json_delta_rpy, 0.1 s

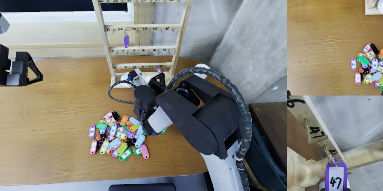R 454 -81 100, 89 -45 0, -16 -32 93, 21. L 269 273 310, 46 0 -89, 0 -100 0, 93. Camera 55 3 548, 56 -2 -83, -2 -100 1

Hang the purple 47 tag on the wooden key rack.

{"right": {"grip": 0.20}}
